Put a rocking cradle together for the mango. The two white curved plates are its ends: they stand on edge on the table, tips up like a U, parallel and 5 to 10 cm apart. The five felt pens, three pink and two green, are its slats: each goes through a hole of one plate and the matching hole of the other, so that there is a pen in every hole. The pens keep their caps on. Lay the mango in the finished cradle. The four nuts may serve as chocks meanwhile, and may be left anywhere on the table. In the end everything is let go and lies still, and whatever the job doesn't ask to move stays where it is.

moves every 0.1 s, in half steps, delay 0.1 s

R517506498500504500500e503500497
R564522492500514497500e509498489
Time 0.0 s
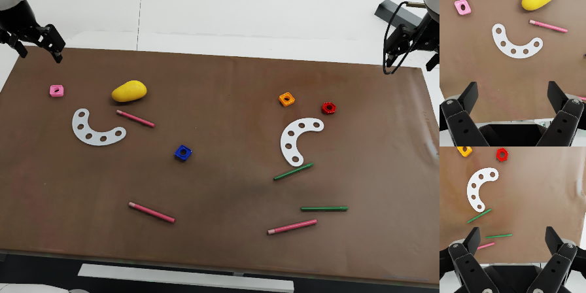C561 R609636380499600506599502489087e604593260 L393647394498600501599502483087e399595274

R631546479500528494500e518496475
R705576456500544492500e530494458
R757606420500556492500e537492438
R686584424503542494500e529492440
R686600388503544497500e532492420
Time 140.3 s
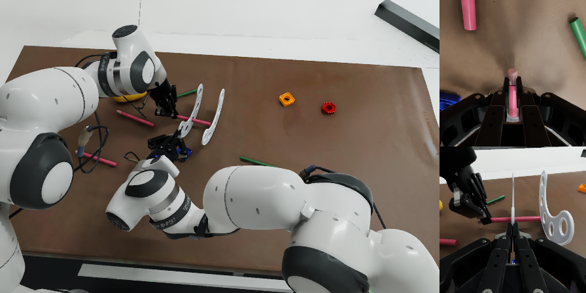C561 R472709381530531590595499469004e548627283 L465726407526596491526502597011e416614307

L514500500
L511500500
L511500500
L511500500
L511500500
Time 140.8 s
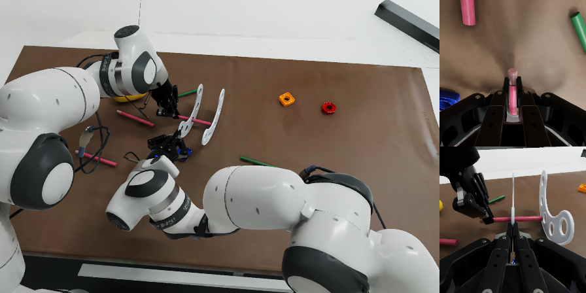C561 R472709381530531590595499469004e548627283 L466726407526596492526502597011e417614307

L511500500
L511500500
L511500500
L508502500503500500490
L504502502
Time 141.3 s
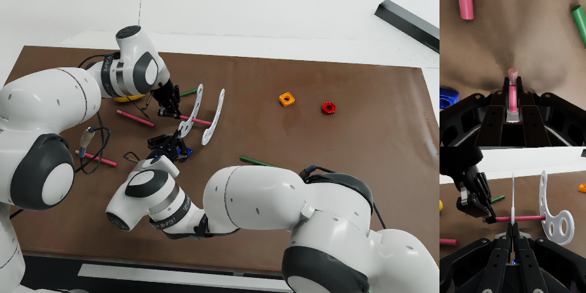C561 R472709381530531590595499469004e548627283 L467725407526596492526501597011e417614307

L500502500
L499504499
L500504497
L500504497
L502504496
L502504496
L503504497
L504504496
L504504496
L504504496
L503504494
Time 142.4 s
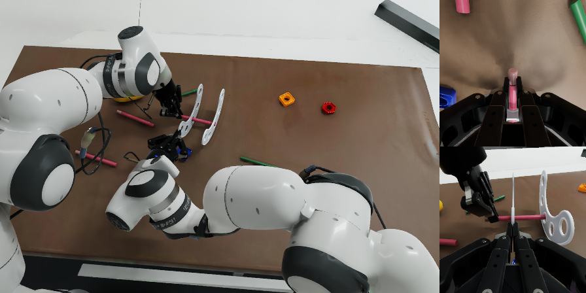C561 R472709381530531590595499469004e548627283 L469725407526596493526500597011e417614307

L502504496
L503502497
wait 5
L501500499
L504500499
L506500497
L509500497
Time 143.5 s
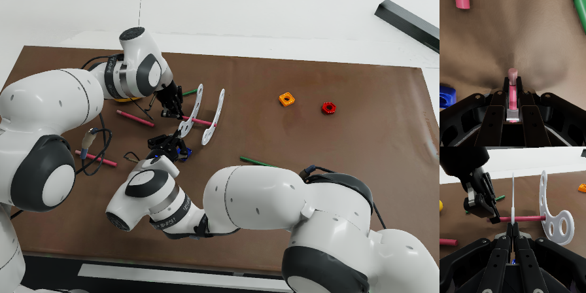C561 R472709381530531590595499468004e548627283 L470726406526596493526500597011e418614307

L509500497
L509500497
L509500497
L509500497
L509500497
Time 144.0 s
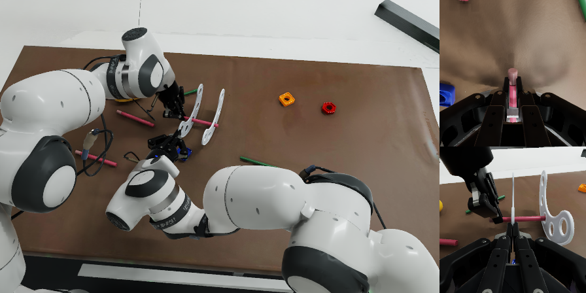C561 R472709381530531590595499468004e548627283 L471726406526596493526500597011e418614307

L509500497
L509500497
L510500499
L510500499
L510500499
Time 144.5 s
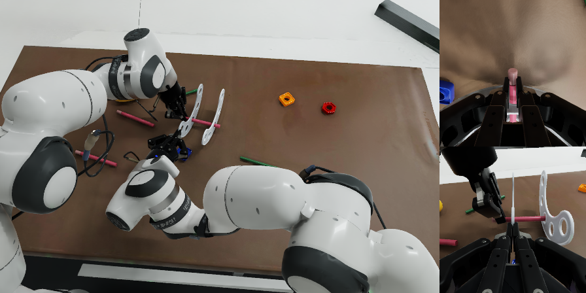C561 R472709381530531590595499468004e548627283 L473726405526596493526500597011e418614307

L508500500
L507500499
L507500499
L506500500
L506500500
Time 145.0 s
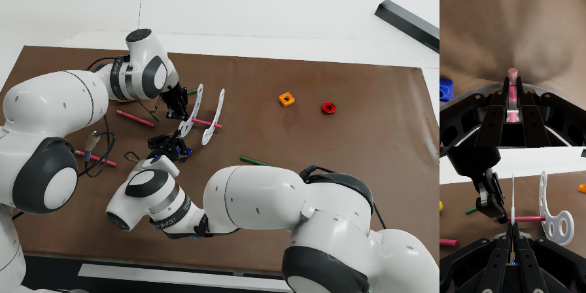C561 R472709381530531590595499468004e548627283 L474725405526596493526500597011e419614307

L503500500
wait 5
L503500500500498500516
L503500500500498500516
L503500500500500500516
L500500503500500500505
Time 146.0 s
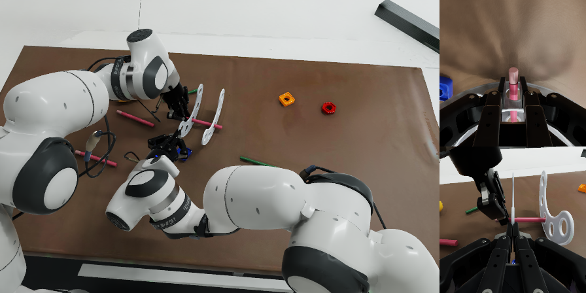C561 R472709381530531590595499468004e548627283 L475725405526596493525500597024e419614306

hold
L497502503
L497502503
L497502503
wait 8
L489484505
L476470509
L445452505
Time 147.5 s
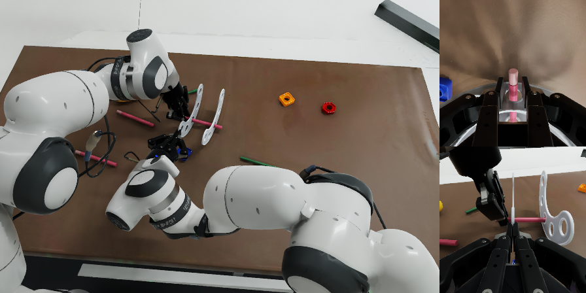C561 R472709381530531590595499468004e548627283 L474725406526596493525500597026e419614306

L419438496
L403442476
L398450459497506500500
L403464443497508500500
L407478428497508500507
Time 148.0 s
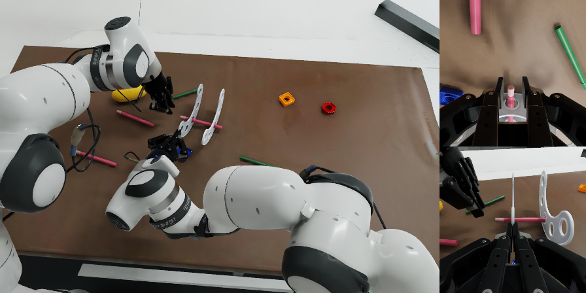C561 R472709381530531590595499468004e548627283 L460719409526596494524499597026e414611304

L409484421499508499507
L411488419499506499507
L411486419499506499500
L410486422500506497500
L415486424500506497500
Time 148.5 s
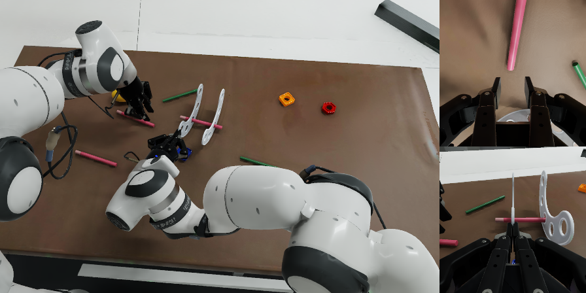C561 R472709381530531590595499468004e548627283 L443718401524597492526501597034e409606298

L415488424503506497500
L416488425503504497500
L417488427503504497500
L417488427503504497500
L416488428503506497500
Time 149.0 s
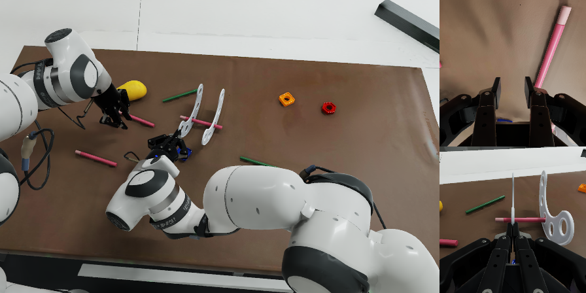C561 R472709381530531590595499468004e548627283 L426718393524597492527502596034e404601291

L417490429503506497500
L417490429503506497500
L416490428503506497500
L419490428503506497500
L422490428501506499500
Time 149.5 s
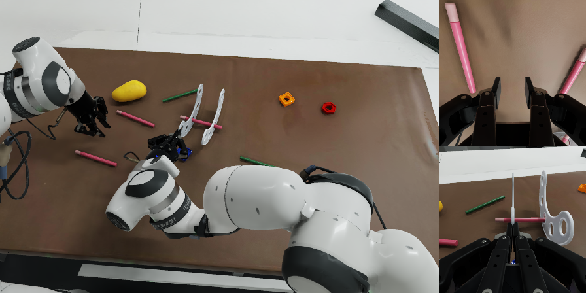C561 R472709381530531590595499468004e548627283 L409718385524597492529501596034e400598285

L430490431501506499500
L443490436501506499500
L455490443503506497500
L470490451502506496500
L480496456502504496500
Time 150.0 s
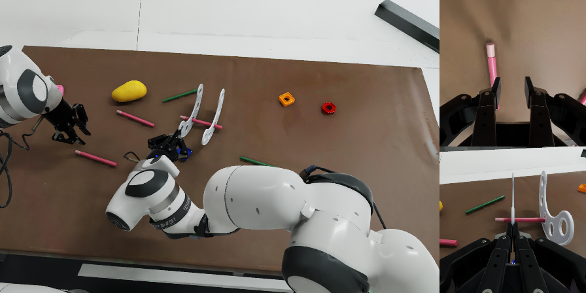C561 R472709381530531590595499468004e548627283 L395719379524597492530501595034e397597281

L487502460
L491504462
L493504466
L493506469
L492506471
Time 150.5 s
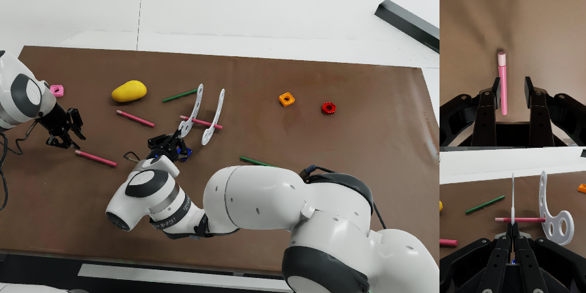C561 R472709381530531590595499468004e548627283 L392721376524597491530502595034e396597280

L492506471
L495504474
L498500477
L501498480
L503496480
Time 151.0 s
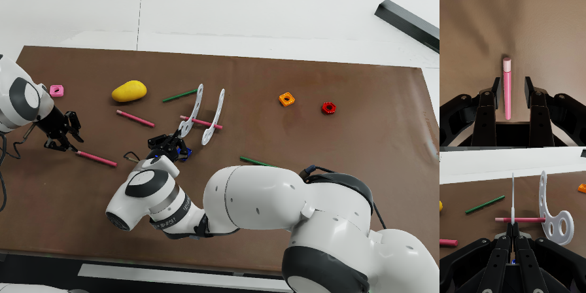C561 R472709381530531590595499468004e548627283 L390722375524597491530502595034e396597280

L505496482
L505496482
L505494482
L506492486
L505490490
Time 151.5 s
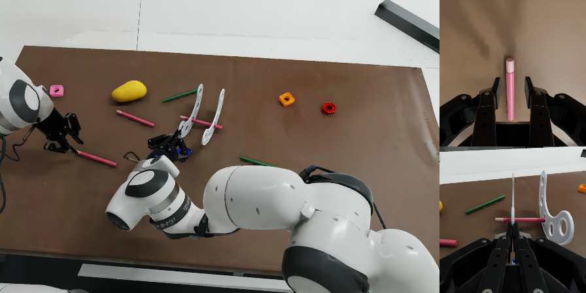C561 R472709381530531590595499468004e548627283 L390723373524597491531501595034e396597279

L504492496
L504496502
L503500503
L504504504
L501504504
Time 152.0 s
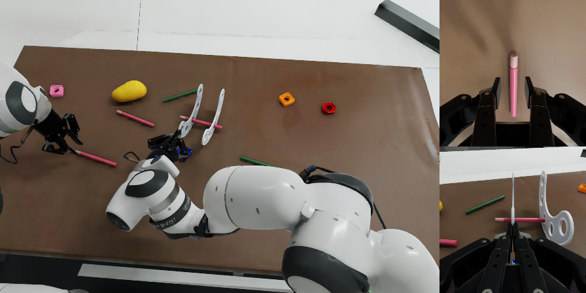C561 R472709381530531590595499468004e548627283 L390721372525597492531500595034e396596277

L501504504
L501504504
L500504503
L500504503
L498504504
L498504504
L498516504
L498528504
L500536503
L499538501
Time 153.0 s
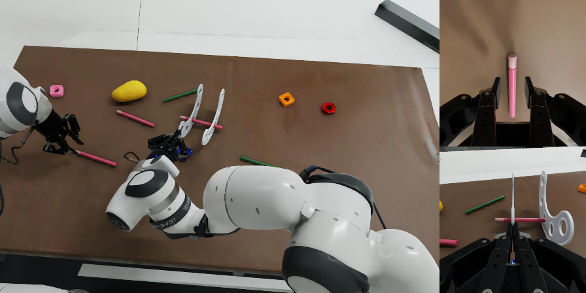C561 R472709381530531590595499468004e548627283 L390723372525596493531499595034e396596278

L500534500
L501522501
L501518501
L503518503
L503518503
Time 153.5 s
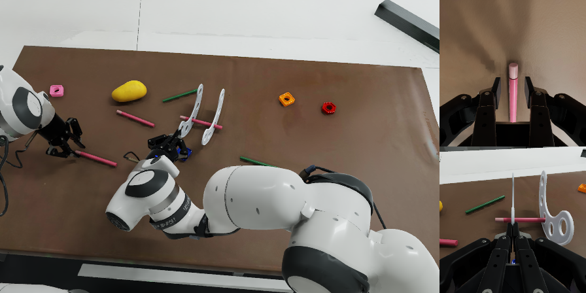C561 R472709381530531590595499468004e548627283 L390728372525596492531500595034e396597281

L504518502
L504516502
L504514502
L504510502
L504508502
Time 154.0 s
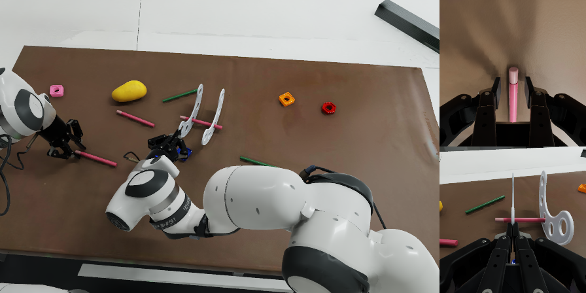C561 R472709381530531590595499468004e548627283 L390730372525596492531500595034e396597282

L504508502
L504506502
L504506502
L504504502
L504502502
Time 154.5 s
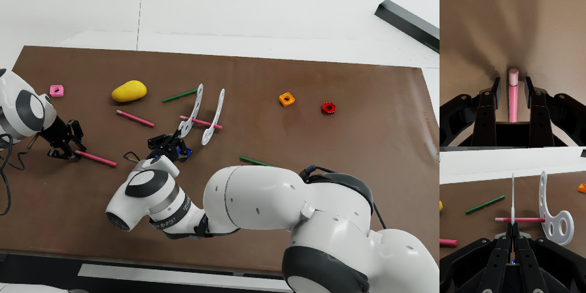C561 R472709381530531590595499468004e548627283 L390731372525596492531500595034e396598283

hold
hold
hold
hold
L500498500500500500466
L500498500500500500466
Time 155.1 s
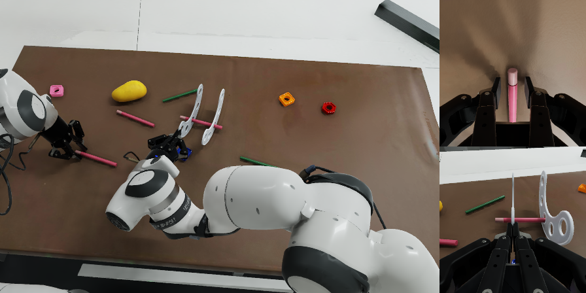C561 R472709381530531590595499468004e548627283 L390731372525596492531500595033e396598283

L500498500500500500468
L500498500500500500485
L500498500500500500490
L500498500500500500490
L500498500500500500490
L500498500
L500498500
L500498500
L500498500
L500498500
L500498500
L500498500
L500498500
L500478503
L501458504
L519444523
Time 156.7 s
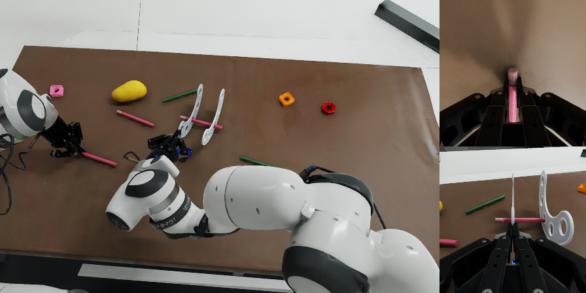C561 R472709381530531590595499468004e548627283 L390730373525597492531499595011e396598283

L536436538
L544440547497498500490
L551450554
L552460558496496501490
L553468565494494500490
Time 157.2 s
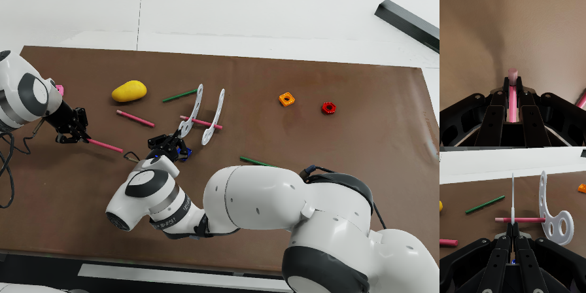C561 R472709381530531590595499468004e548627283 L398720381526596494532497595011e397597282

L535484552493496501490
L538494558493496501490
L540498564493496501490
L550496574494494500490
L541498561493496498490
